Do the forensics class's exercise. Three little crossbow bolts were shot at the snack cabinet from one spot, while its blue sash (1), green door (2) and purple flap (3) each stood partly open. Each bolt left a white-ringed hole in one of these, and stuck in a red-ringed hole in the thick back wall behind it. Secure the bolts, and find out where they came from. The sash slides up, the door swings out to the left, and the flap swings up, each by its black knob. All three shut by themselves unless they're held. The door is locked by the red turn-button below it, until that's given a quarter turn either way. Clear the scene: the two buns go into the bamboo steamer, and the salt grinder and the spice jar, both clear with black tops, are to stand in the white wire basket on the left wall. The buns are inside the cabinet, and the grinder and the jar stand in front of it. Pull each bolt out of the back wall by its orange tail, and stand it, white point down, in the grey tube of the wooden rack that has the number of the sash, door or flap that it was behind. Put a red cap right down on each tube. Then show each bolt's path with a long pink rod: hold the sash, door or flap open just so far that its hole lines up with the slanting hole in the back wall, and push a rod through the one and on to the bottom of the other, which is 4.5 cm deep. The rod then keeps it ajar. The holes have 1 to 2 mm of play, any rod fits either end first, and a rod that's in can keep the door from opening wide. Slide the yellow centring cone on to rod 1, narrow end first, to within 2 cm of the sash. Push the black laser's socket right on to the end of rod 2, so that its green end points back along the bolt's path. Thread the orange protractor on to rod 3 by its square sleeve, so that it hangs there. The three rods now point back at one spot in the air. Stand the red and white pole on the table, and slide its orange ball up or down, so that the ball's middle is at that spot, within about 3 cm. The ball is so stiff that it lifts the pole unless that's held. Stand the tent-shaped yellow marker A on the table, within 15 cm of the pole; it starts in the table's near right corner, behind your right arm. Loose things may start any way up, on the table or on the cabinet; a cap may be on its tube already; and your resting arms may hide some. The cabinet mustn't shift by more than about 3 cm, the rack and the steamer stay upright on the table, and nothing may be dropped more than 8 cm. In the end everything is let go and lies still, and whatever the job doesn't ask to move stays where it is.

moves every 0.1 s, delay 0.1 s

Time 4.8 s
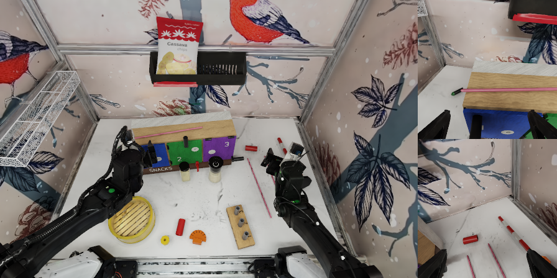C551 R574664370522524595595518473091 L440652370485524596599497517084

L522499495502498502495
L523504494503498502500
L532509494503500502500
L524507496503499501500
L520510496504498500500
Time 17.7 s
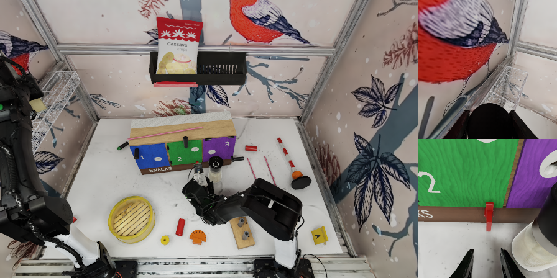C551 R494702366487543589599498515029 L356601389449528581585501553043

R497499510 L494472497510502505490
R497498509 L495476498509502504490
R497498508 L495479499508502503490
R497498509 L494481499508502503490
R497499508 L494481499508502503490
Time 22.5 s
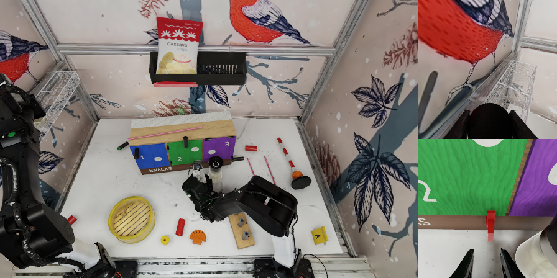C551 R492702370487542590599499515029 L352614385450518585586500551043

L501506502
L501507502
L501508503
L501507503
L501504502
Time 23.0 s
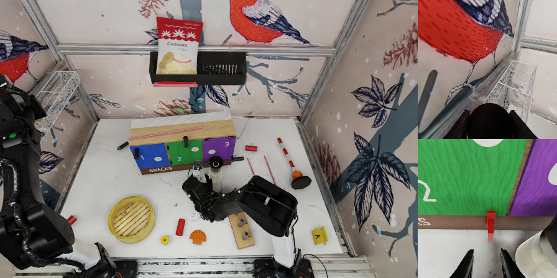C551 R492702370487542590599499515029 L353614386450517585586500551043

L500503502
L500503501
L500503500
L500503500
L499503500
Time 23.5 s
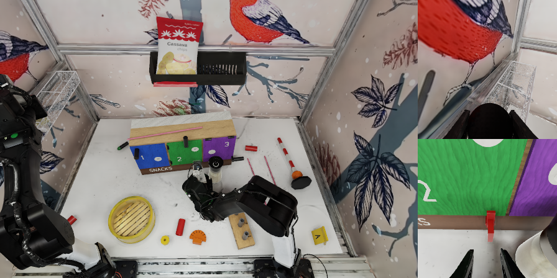C551 R492702370487542590599499515029 L353614386450516585586500551043

L500503500
L500503500
L499503500
L500503500
L500503500
R500503507 L499503500499500500517
R500506514 L500503500499500500517
R500508520 L500503500499500499516
R498507520501498501500 L500505500
R495505519501497502500 L499506500
R493504519501496502500 L499506500
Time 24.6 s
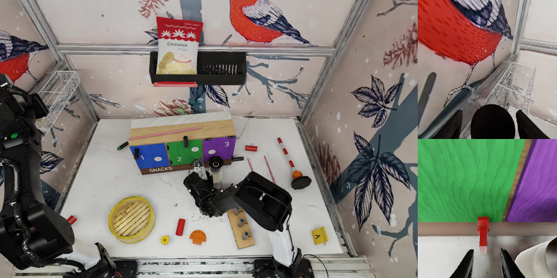C551 R494706376490543590599497513029 L353614386450515585586500551059

R492501513501497503500 L504503493
R493498507501497503500 L509501485
R494497501501497502500 L516498473
R494497500501497502500 L521493465
R495497500501497502495 L530494470498501498500
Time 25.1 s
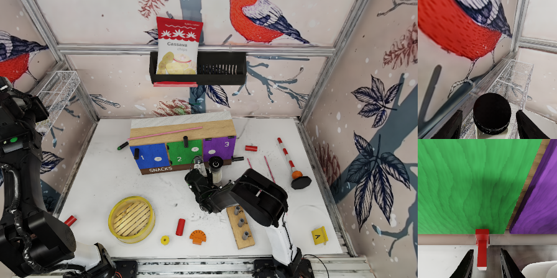C551 R494707380489543590599498514029 L356613381450516585586500551059

R495497500501498502495 L537498479496503497500
R497498500501498501495 L540506487494504495500
R498499499500499500495 L540515492492504493500
R499500499500499500495 L540519494491503492500
R500501499500500500495 L541518495491503492500
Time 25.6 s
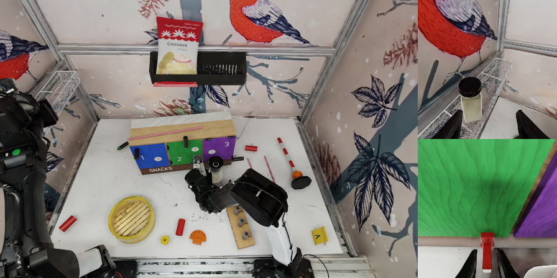C551 R492706380486542590599500515021 L372608373455516588589498546059

R500501499500500500495 L526516496492501494500
R501501499500500500495 L524516494492500495507
R501501499500500499495 L527515493493501495507
R501502499499500499495 L538515492493502495500
R501502499499500499495 L527511492495501496500
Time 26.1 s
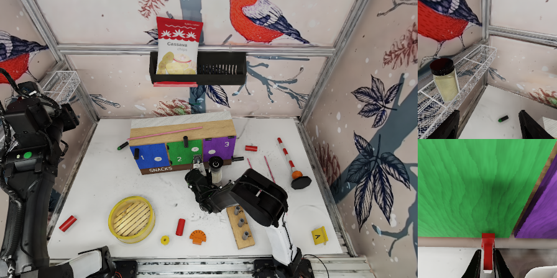C551 R492706380486541590599500516011 L388612372462525589592496540065

R502502499499500499495 L524516492494500496500
R501502499499500500495 L525522493492500496500
R501502499499500500495 L535526494491502496500
R501502499499500500495 L524521495492501497500
R500501499499500500508 L521521494493500498506
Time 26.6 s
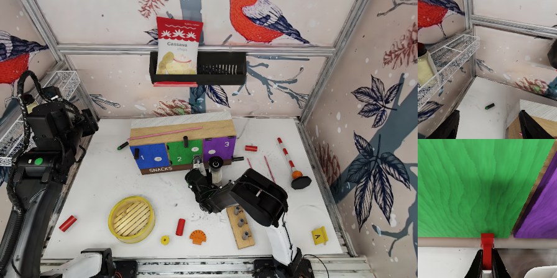C551 R492706380486541590599500515008 L405616369471531590594493533065

R500502499 L523523494493500499506
R501502499 L534527493492502499500
L523521495494500499500
R500501499500499497500 L520521495494499500500
R501501499500499494500 L522523495494499500500
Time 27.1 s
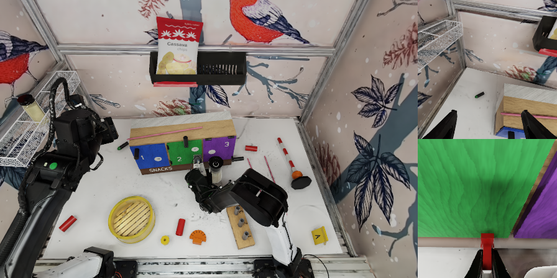C551 R492706380486541590599500515008 L415621367475536590596494529070

R501501499500499492500 L529526495494501501500
R501502500500499492500 L522522496495500501500
R502501500500499491500 L515520497495499501507
R502501500501499490500 L512516498496498501507
R502501500501499490500 L513517499496499502500
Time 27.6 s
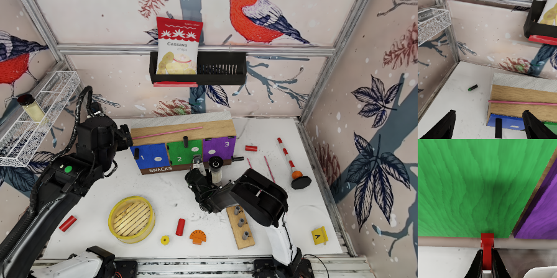C551 R492706380486541590599498516008 L426627366479539590597494525075

R502501500501499490500 L512518500496499502500
R502501500500499491500 L509518501496499503500
R502501500500499491500 L507515502496499502500
R502501500500500492500 L507513502497499502500
R502501500500500492500 L507512503497499502500
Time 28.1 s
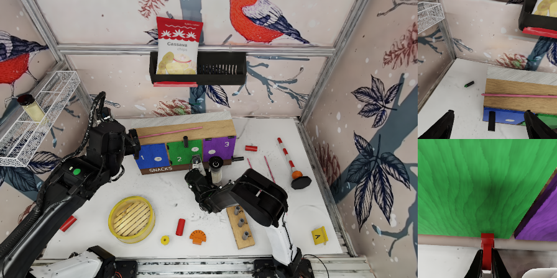C551 R492706380487542590598493517009 L431631364481541589597495523077

R502501500500500493500 L507512502497499502500
R502501500501500494500 L507512503497499502500
R502501500501500496500 L505511503497499502500
R502501500501499494500 L502509503498499502500
R502501500501499491500 L500508503498498502500
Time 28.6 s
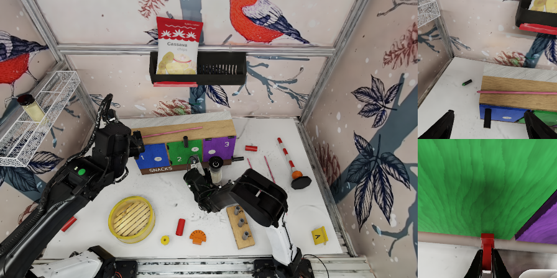C551 R492706380488542590597487519009 L434632364482542589597495522077

R502501500502499488500 L500507503498499502500
R502501501502499487500 L500506503498499502500
R502501500502498486500 L501506503
R502501500502498486508 L500505503
R502501500502498486500 L500504502
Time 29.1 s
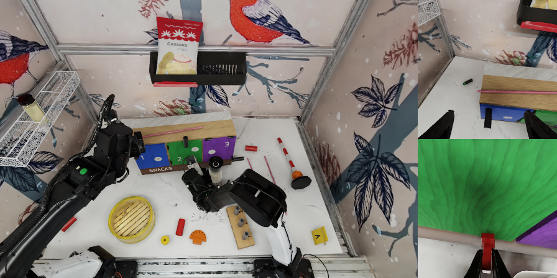C551 R492706380492542590594473521009 L434634365481542588597497523077

R502501501502498486500
R502501501502498486500
R502501501502498486500
R502501501502498487500
R502501501502498487500
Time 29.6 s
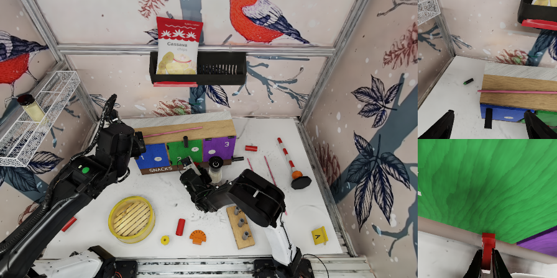C551 R492706380495541591587457524010 L434634365480543588597497523077

R502501501502498487500
R502501501501498486500
R502501501501497486500
R502501501501497486500
R502501501501498490508
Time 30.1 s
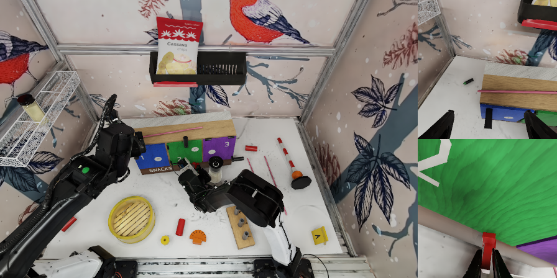C551 R492706380498541591578443527011 L434634365480543588597497524077

R502501501501499494500
R502501501501500497500
R502501501
R502501501
R502501501
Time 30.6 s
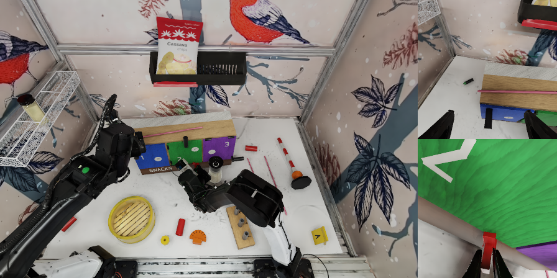C551 R492706380499540591573437529011 L434634365480543588597497524077

R502501501
R502501501
R502501501
hold
hold
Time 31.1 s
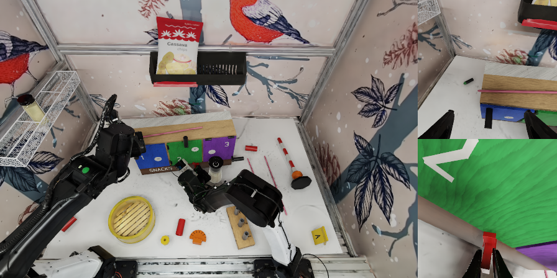C551 R492706380499540592572437528011 L434634365480543588597498524077

R500501500500500497500
R500501499500498493500
R500501500500497490500
R501501500500497487500
R500501500500496485500
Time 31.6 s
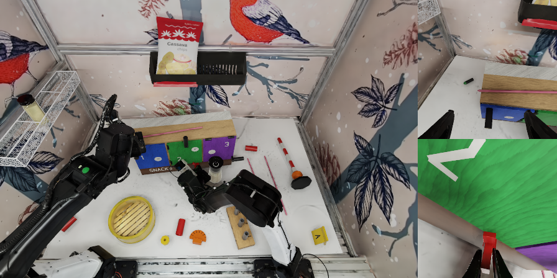C551 R492706380500539592569434528011 L434634365480543588597498524077

R500501499500495484500
R500501500499495483500
R500501500499495483500
R500501500499495483500
R500501499499494483500
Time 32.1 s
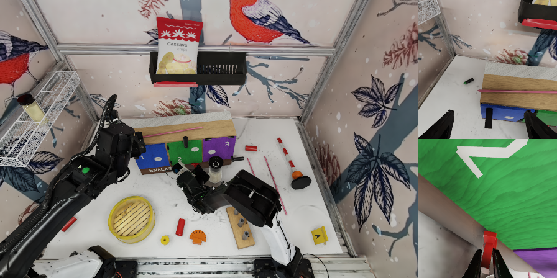C551 R492706380503537593556422529012 L434634365480543588597498524077

R499501499498494483500
R499501499498494483500
R500501499498494483500
R500501500498494482508
R500501500498494482500
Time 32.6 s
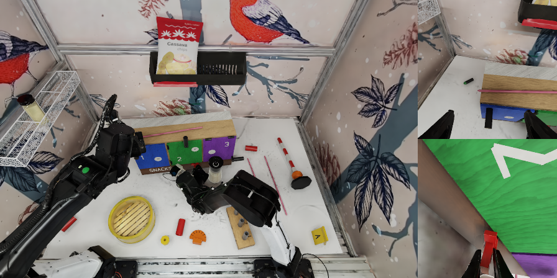C551 R492706380504536593541415531013 L434634365480543588597498524077

R499501500499494482500
R499501499499494482500
R499501499499494483500
R499501500498494483500
R499501500498494483500
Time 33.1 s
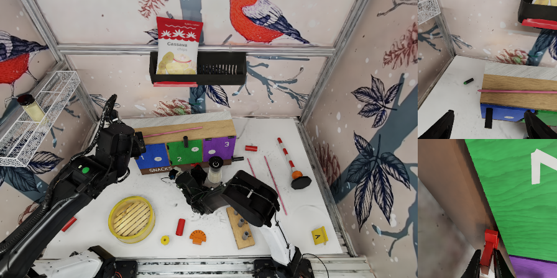C551 R492706380505535593525409533013 L434634365480543588597498524077

R499501500498494483500
R499501500498494483500
R499501500498494483500
R499501499498494483500
R498501499498495487508
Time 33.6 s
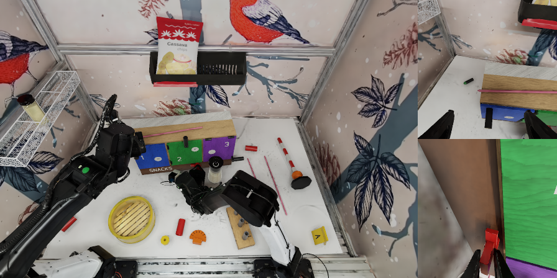C551 R492706380506534594508406534014 L434634365480543588597498524077

R499501500499496491500
R499501500499498494514
R499501500499498496513
R498501500499498498507
R497498501
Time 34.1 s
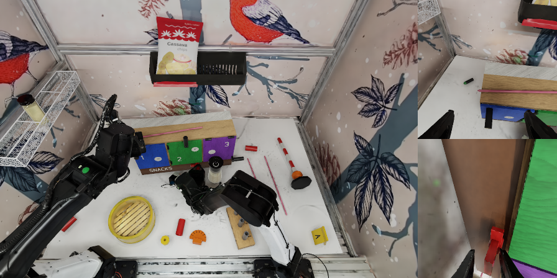C551 R493707380508535594497406535027 L434634365480543588597498524077

R496497500
R496497500
R496498500
R496498501
R496495494
R496493488
R497491482
R497488478
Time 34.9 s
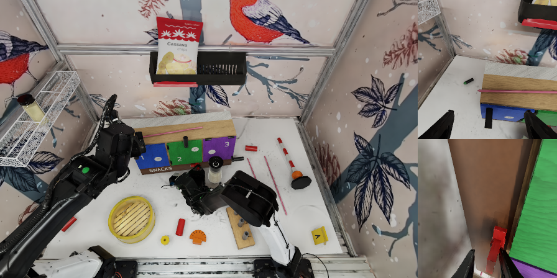C551 R493707379508535593496407535027 L434634365480543588597498524077

R499484474500501503500
R502480473500502504500
R512471472498504505500
R518464471496505507500
R521463474495506507500
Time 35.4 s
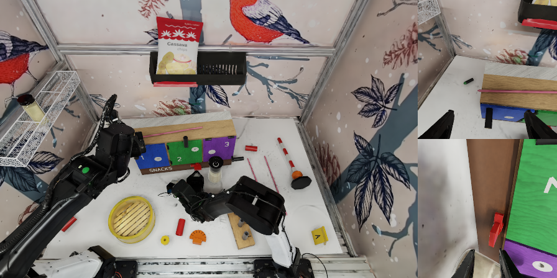C551 R492703369504539592496408539027 L434634365480543588597498524077

R526466474494506507500
R530473473492505506500
R532478472491505504500
R534478474490504505500
R536479476489504506500
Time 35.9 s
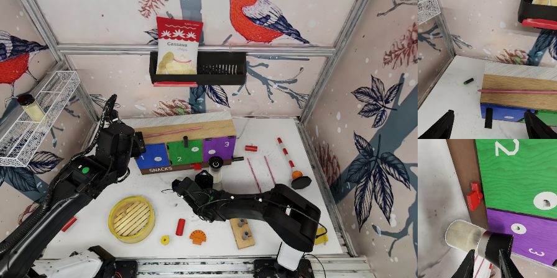C551 R500688361505546589507411545027 L434634365480543588597498524077

R540481477489504505500
R543484480488505505500 L513507499500501501500
R546488484488506505500 L526515498500503501500
R548491485487506505500 L536522498499505502500
R535497487490504504500 L524519499
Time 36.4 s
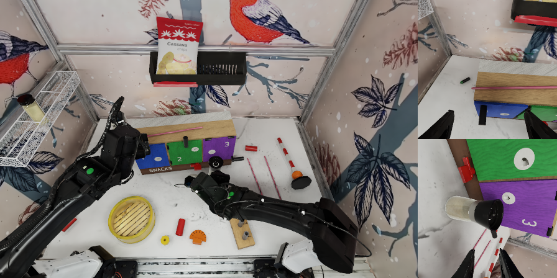C551 R516678354505557582518419556027 L441638364484544588598500518077

R535499488490503505500 L522517500501500501500
R537500490489503506500 L525516500503500500500
R544498491488505507500 L533520499503502501500
R531496492491503506500 L524517501
R529500493491502507500 L523515501503500500505
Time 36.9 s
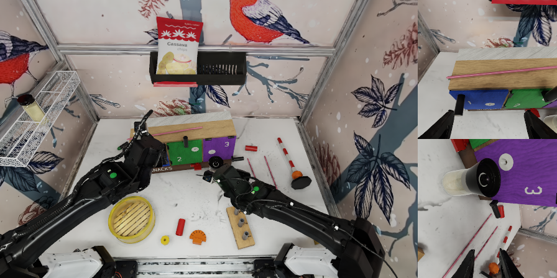C551 R529675353505565575527426562027 L452646363488545588599503512077

R531503495489502508500 L525515500504500499505
R539501498489503510500 L533519498503502500500
R528500496492501508500 L524517499
R523501500494499509500 L523516500503501500500
R523504505494498510500 L524517500504501499500
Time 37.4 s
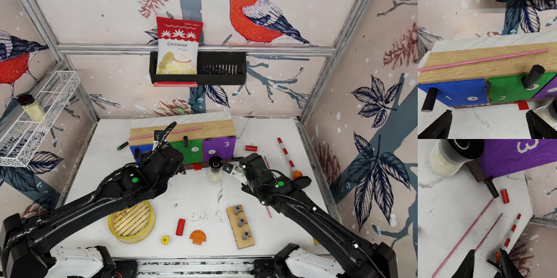C551 R544674354504573568540436566027 L464653362492545589600505506081

R532504511495500512500 L532521499505502499500
R520501507497498510500 L524518499504501499500
R514498511500496511500 L524517499504501499500
R514496516503496512500 L525515500505501498500
R525495523504499514500 L533520499505502498500
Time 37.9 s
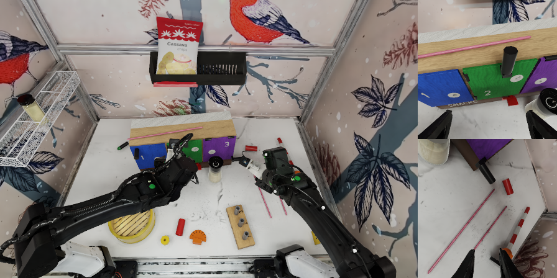C551 R557676357499578562550447568027 L475661361497543590600505501081

R515496519504498510500 L524519499503501499500
R500495512504495507500 L523519499504501498500
R490492507505493504500 L524518499505501497500
R491491505504495503500 L531523498505503497500
R494492505504497502500 L524519498504502498500
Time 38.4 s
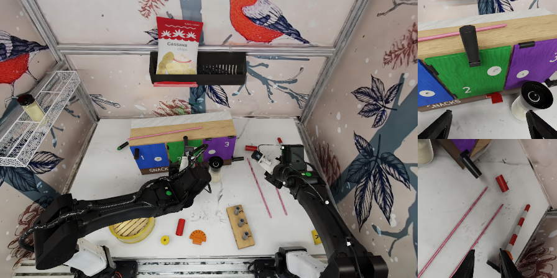C551 R563677361492577563556451567027 L488670360503541591600505494081

R495493504503498502500 L523519499504502497500
R497493504503498502500 L525518500505502496500
R498494503 L531524499505503496500
R499495502 L523521498504502498500
R500496501 L522520501505502498500
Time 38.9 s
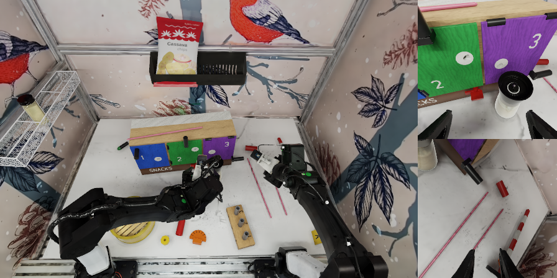C551 R562676362489576564555451567027 L498679360509539592599502490081

R501497501 L521517503505502497500
R501497501 L522520504505502498500
R501497501 L521519502504502499500
R501498500 L515508502504502498500
L511502506504501497500
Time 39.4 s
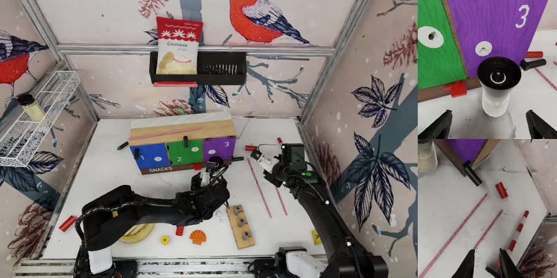C551 R561676362489576564555451567027 L506689360512537592599502486081

L508499510504500497500
L507502511503500498500
L506504511
L505503511
L505502512
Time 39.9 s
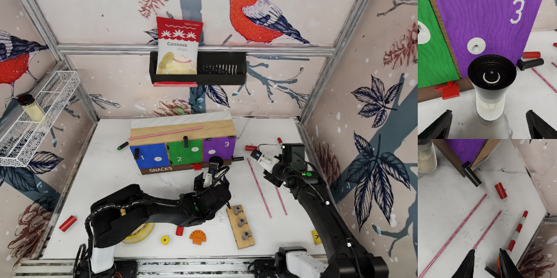C551 R561675362489575565555451567027 L508691362513535593599501486081

L506502511
L505503510
L504501508
L504500506
L504498505
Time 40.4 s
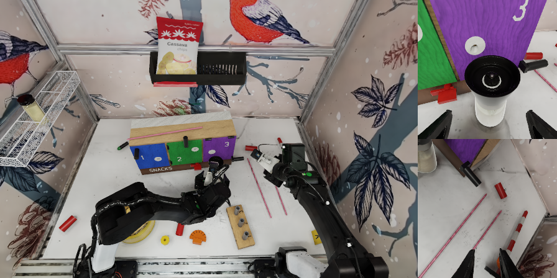C551 R562675362489575565555450567027 L508693365513535593599500486081

L504498504
L503499504
L502499504
L502500503
L501499502
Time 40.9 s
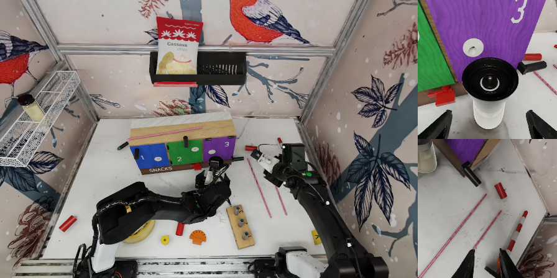C551 R562675362489575565555450567027 L509693366514534593599500485081

hold
hold
hold
hold
L501503507
L502506514
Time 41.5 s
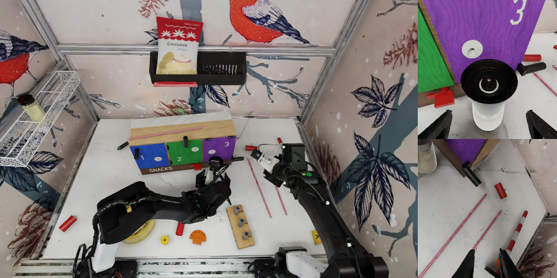C551 R562675362489575565555450567027 L510693366514534593599500485081

L502507518
L502507516
L503505512
L504502507
L504502505
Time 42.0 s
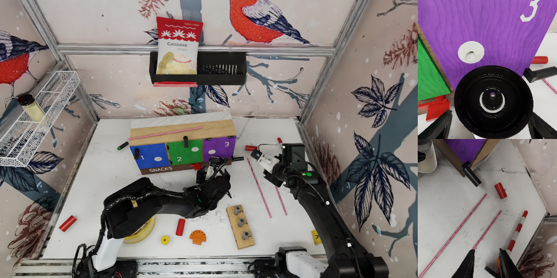C551 R562675362489575565555450567027 L510695372513534593599500486081

L503502506
L502503507
L502504508
L501504508
L502503505
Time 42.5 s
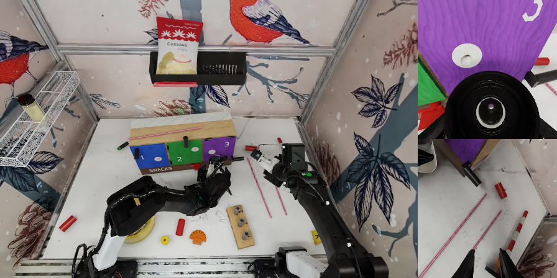C551 R562675362489575565555451567027 L511696375513534593599500486081

L501501502
hold
hold
L501500499500500500460
L501500499500500500460
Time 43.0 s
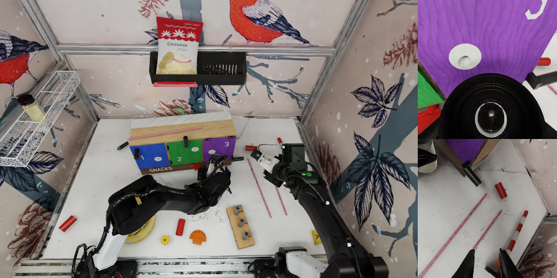C551 R562675362489575565555451567027 L511697376514534593599500486073

L501500500500500500460
L501500500500500500460
L501500499500500500460
L501500499500500500460
hold
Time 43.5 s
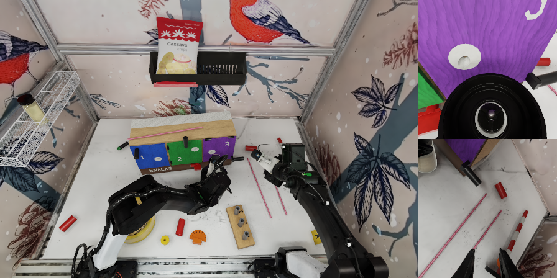C551 R562675362489575565555451567027 L511697376514534593599500485052

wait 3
R496503507501493498500 L499491497
R491507513502486497500 L499481494
R486510519502479497508 L496469488499499500490
R481511523503475498508 L493458481498499500490
R479508523505474498509 L489447476497498498490
R478503524507474499500 L485438474498496495490
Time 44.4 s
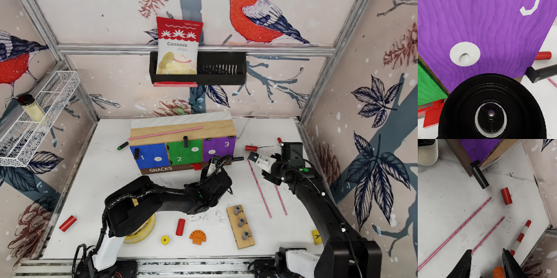C551 R560680366482577561542450576035 L510695373513539591599505484052

R480498522507477500500 L484440478499494493490
R482497522507479501500 L478443480499492494490
R482496521508480502500 L473446482499491496490
R482497521508480502500 L469444482499491496490
R484497517506484502500 L474448486501492495490
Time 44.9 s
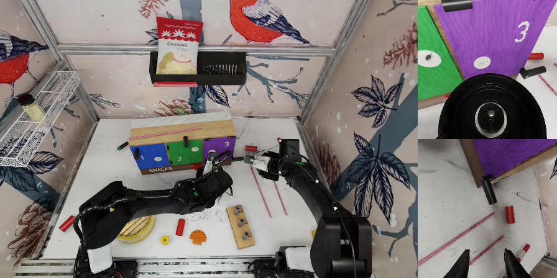C551 R555685371469576558522447582038 L505682364510546588599504486052

R484498517506484502506 L471447489502491495490
R483499517507484502506 L466448490502490496490
R482502519507482503500 L460447490502490498490
R484501516505485503500 L465451492503491497490
R483500516506485503500 L462450495503490497490
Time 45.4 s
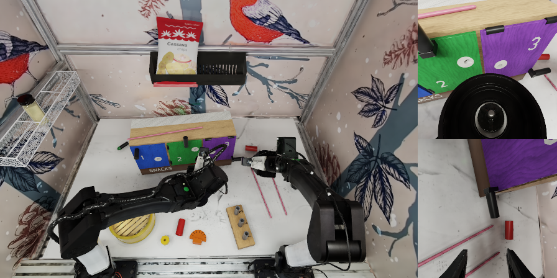C551 R551689375460574554507444582044 L497671360505550586600504491052

R482500515507484503500 L458453496503490497490
R480503516507483503500 L451452496502489498490
R482503513506485503500 L457457497503490498490
R481503514505487504500 L457456497503490498490
R479503515505488504500 L456459497503490498490
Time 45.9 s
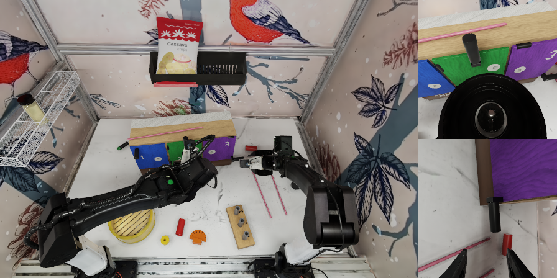C551 R547693379452572551496440580044 L485661358499553585600506498052

R477506517505488504500 L449459497502489499490
R479505513504490503500 L456462498503491498490
R480504511504492503500 L456461497503491498490
R481502512503494503500 L455463496502491498490
R480504513503495504500 L450463496501490498490
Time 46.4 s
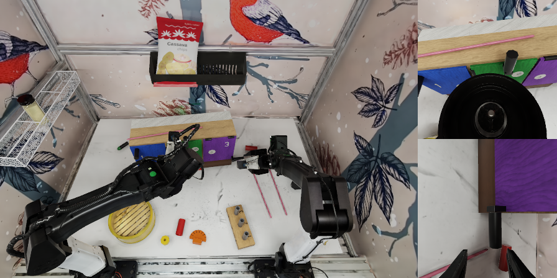C551 R544696383448570549490438578044 L472653358490555583599508507052

R482504511501496504500 L458467495502492498490
R483504510501497504500 L458468494502492497490
R484503510501497504500 L457469493501493497490
R483504511501498504500 L451468494500492497490
R485503510500498503500 L459470494502493498490
